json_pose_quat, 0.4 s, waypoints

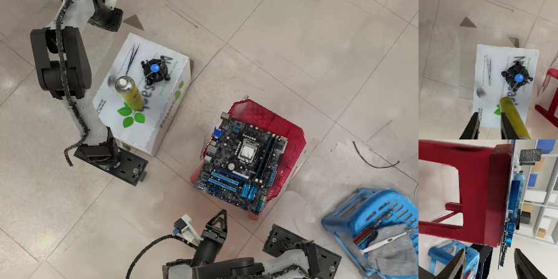R -10 -62 465, 93 3 -38, 38 4 93, 57. L 374 498 504, 26 3 -96, 13 -99 0, 26. Camera -23 -29 1552, 18 9 -98, 44 -90 0
{"right": {"position": [-0.010, -0.062, 0.465], "rotation": [0.396, 0.569, 0.604, 0.393], "gripper": 0.057}, "left": {"position": [0.374, 0.498, 0.504], "rotation": [0.008, -0.989, -0.066, -0.133], "gripper": 0.026}}

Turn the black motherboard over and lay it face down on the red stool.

{"right": {"position": [-0.007, -0.058, 0.475], "rotation": [0.402, 0.556, 0.594, 0.419], "gripper": 0.056}, "left": {"position": [0.373, 0.498, 0.505], "rotation": [0.005, -0.989, -0.069, -0.134]}}
